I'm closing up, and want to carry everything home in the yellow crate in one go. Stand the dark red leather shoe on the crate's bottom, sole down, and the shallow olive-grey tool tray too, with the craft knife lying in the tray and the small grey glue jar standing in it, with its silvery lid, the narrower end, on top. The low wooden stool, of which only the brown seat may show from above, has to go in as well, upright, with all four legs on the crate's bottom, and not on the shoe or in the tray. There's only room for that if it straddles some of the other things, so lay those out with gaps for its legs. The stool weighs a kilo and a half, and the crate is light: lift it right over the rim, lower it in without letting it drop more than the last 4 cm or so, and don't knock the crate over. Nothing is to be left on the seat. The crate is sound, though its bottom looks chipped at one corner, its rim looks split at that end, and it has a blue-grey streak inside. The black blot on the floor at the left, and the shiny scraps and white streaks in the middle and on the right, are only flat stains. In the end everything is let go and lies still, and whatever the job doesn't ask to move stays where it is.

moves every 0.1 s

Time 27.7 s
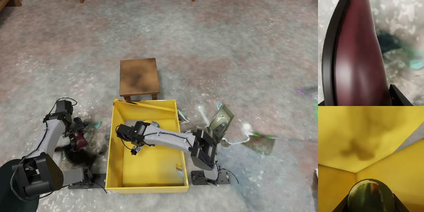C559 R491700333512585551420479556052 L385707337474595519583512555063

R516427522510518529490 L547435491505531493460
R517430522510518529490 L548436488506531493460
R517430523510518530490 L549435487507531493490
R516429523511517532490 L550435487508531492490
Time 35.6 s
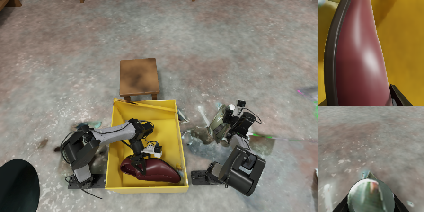C559 R607704366517542589598502481052 L489708284538549421477422441062

L503520487487496505490
L502514487487497505490
L500506488488497504490
L499505488488498503490
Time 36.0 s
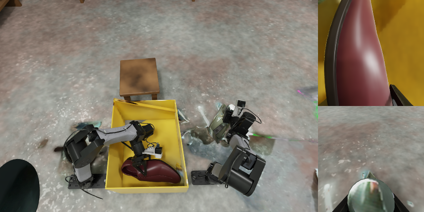C559 R607704366517542589598502481052 L490712284538548421480421442062

L499505488488499503490
L499504487488499503490
L499504487489499503490
L499504488489499503490
L499504488489499503490
L499504487489499503490
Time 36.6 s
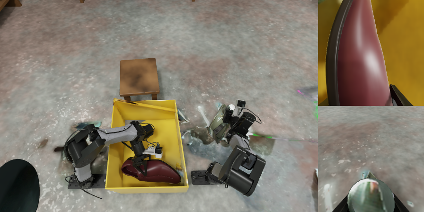C559 R607704366517542589598502481052 L490712284539546420481419444062

L498504488490499502514
L497503490493500502514
L496503491495501502513
L496503497499501503500
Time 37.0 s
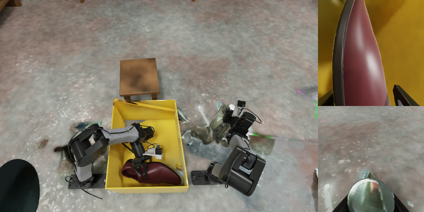C559 R607704366517542589598502481052 L491712281540539417481415451075

L495503499501501503500
L495503500501501504500
L493503499501502504517
L492502498501502504517
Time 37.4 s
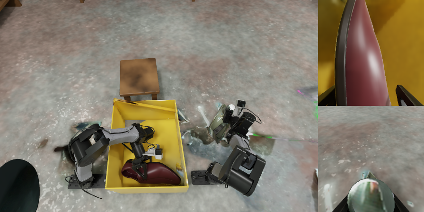C559 R607704366517542589598502481052 L491712281540538417480415451087

L494501504501502504509
L497500511501501504500
L500500517502501504500
L502499523503501502500
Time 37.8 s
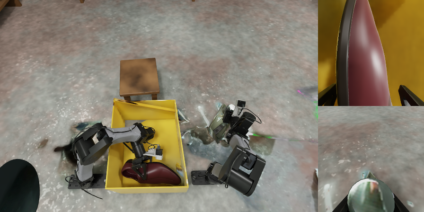C559 R607704366517542589598502481052 L490713280537537415481413454091

L503499526504500501500
L502500527503499502500
L500501525503500502500
L500501523502500503500
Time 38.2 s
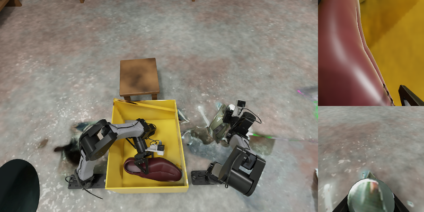C559 R607704366517542589598502481052 L492715287537539415482414453091

L500496518
L501494519
L501493519
L501494519
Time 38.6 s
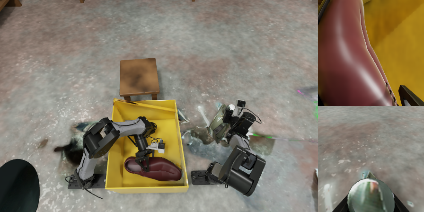C559 R607704366517542589598502481052 L493715290536539415482414453091

L501494519
L502494518
L503494519502498500500
L503494519503498499500
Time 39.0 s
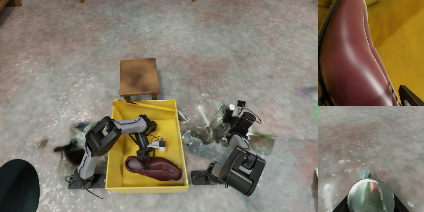C559 R607704366517542589598502481052 L494716292536539415482414452091

L501493516502498499500
L500493514
L500493512
L500492511
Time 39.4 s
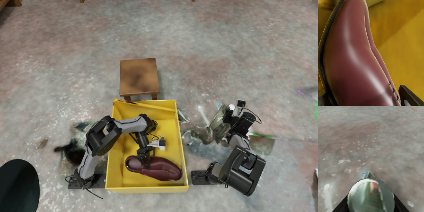C559 R607704366517542589598502481052 L494716293536540416481414452091

L500492511
L500492511
L500493509
L499495505
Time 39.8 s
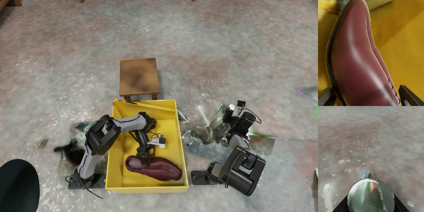C559 R607704366517542589598502481052 L494715296538540417482415451091

L499497501
L500498500
L500498500
hold
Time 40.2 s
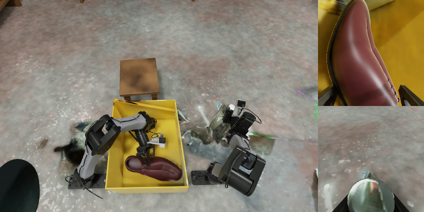C559 R607704366517542589598502481052 L494715296538540417482415451091

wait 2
R501502500
R502505500501500499490
R503508500
R504509499
R503515498
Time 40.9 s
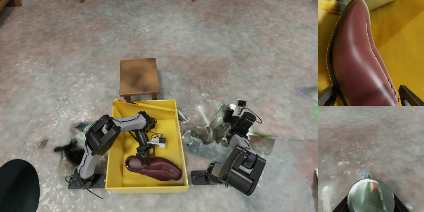C559 R607703367517540590598501480052 L494715296538540417482415451091

R501519497
R499521497
R498524496
R498523495
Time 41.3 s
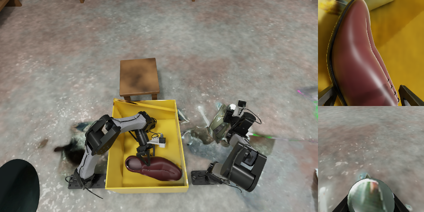C559 R608705368518539590598501480052 L494715296538540417482415451091

R497523495
R497522495
R497523495
R497524494
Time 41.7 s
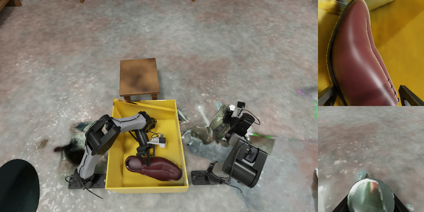C559 R609708368518539590598501480052 L494715296538540417482415451091

R497524494
R496523495
R495522496
R494521497
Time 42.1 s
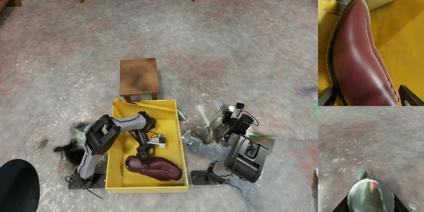C559 R609711368519539590598501479052 L494715296538540417482415451091

R493521497
R493521498
R493521497
R492522498
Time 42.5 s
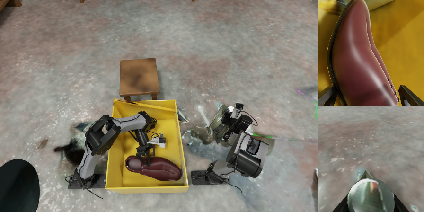C559 R609714369518539590598501480052 L494715296538540417482415451091

R492520497
R494522496
R495522495
R495523494497501501490
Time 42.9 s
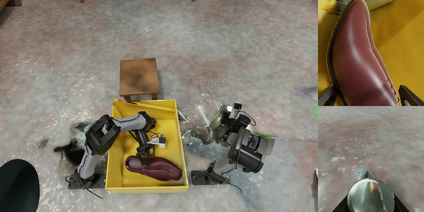C559 R608716370517538591598501481052 L494715296538540417482415451091

R495523493497501502490
R495522493497501502490
R496523493497501502490
R495524492497501502490
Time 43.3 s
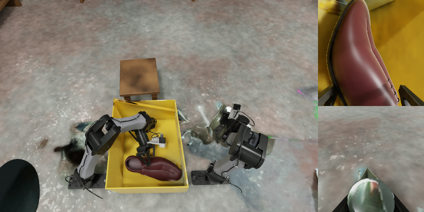C559 R608718371517539591598501481052 L494715296538540417482415451091

R495524491497501502490
R495521491497501502490
R495516492
R495514492
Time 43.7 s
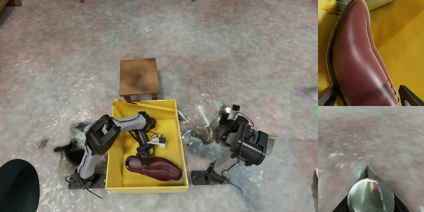C559 R608720370517539591598501481052 L494715296538540417482415451091

R495515492497501502490
R495515491497501502490
R495515491497501502490
R496513493497500502490
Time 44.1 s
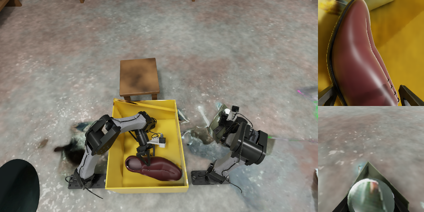C559 R607722369517540590598501481052 L494715296538540417482415451091

R498508496
R498508497
R498507497
R499507497
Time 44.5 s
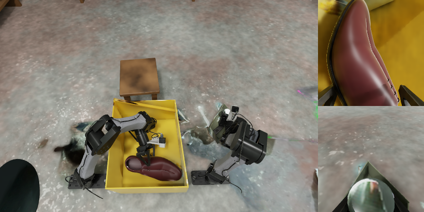C559 R607722369518539590598501481052 L494715296538540417482415451091

R499507497497500502490
R499507497
R499507497
R499507497
R499507497
R499507497
R498507497
R498507498
R498507498
R500500500500500500490
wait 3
R500500500500500500514 L502502506509499499500
L504505513517499497500
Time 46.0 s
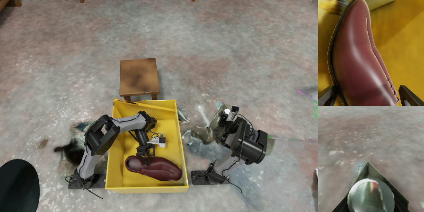C559 R607722369518539590598501481052 L494714296537541417483415450091

L507506518520495501500
R502490504504500498490 L510510520518490504500
R502491503503500498513 L508515516512485511500
R501491503504500498517 L507520513508482516500
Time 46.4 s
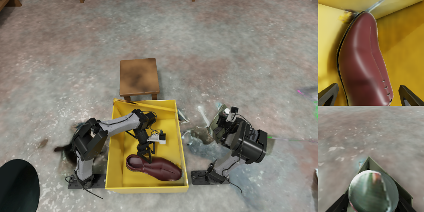C559 R607724368517542589598502481071 L495710301543556429492424435092

R502491503503500498512 L507519512506480518500
R501492503503500498500 L508517511506479517500
R499492494499500500500 L509515510506479517500
R496491486495499502500 L509515510506479517500
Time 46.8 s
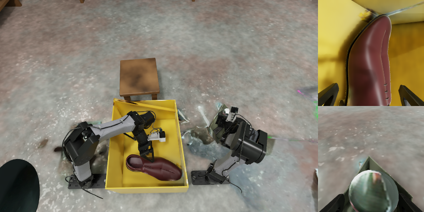C559 R607724368517542589598502481076 L495711302545565439516427434092

R496483479494500503500 L510516511506479517500
R498476477495502502500 L509517511506478517500
R499477481493503502500 L508518511506478517500
R498484484490504503500 L507518511506478517500
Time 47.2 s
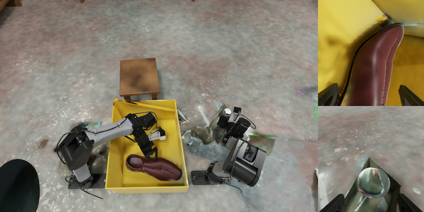C559 R605716362517547587598504478076 L496711303543575450545434439092

R499491490485506504500 L507518512507478516500
R501489498484507504500 L507518512507478516500
R502485500483509505495 L507517512507478516500
R500485496482511505495 L507517513507478516500
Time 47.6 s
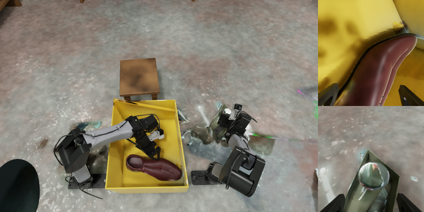C559 R604715360519562577596506472074 L495713304537584459567446449092

R499483491482513506485 L507516514508478516500
R496481489483514506488 L508514515509478515500
R492481487484515507482 L509512515509478515500
R488483487486516507488 L508511515509478515500
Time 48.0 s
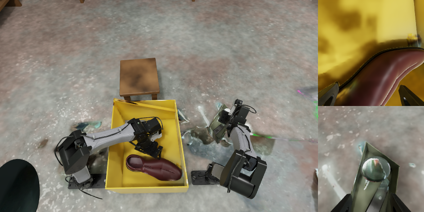C559 R601712358521576562592507461052 L495715305529591469584460463092

R482489488487517508482 L506513514508478516500
R478494489488517509488 L504517513507478518500
R479499499490515509488 L502521512507478518500
R483503507492513507494 L501525511506480518500
